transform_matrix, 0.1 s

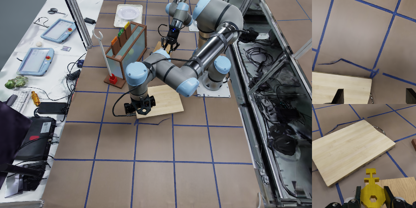R 368 256 194, 30 66 -69, 91 -41 1, 36. L 514 765 274, 0 0 -100, 94 35 0, 86. Camera 457 1128 1017, -2 -49 -87, -100 -2 4
right matrix: 0.274 0.913 0.302 0.368 0.633 -0.408 0.658 0.256 0.724 0.011 -0.690 0.194; gripper: 0.036
left matrix: -0.345 0.939 -0.003 0.514 0.939 0.345 0.004 0.765 0.004 -0.002 -1.000 0.274; gripper: 0.086

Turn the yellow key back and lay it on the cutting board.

right matrix: 0.242 0.942 0.233 0.350 0.694 -0.336 0.637 0.378 0.678 0.007 -0.735 0.190; gripper: 0.000
left matrix: -0.345 0.939 -0.003 0.513 0.939 0.345 0.004 0.764 0.005 -0.002 -1.000 0.274; gripper: 0.087
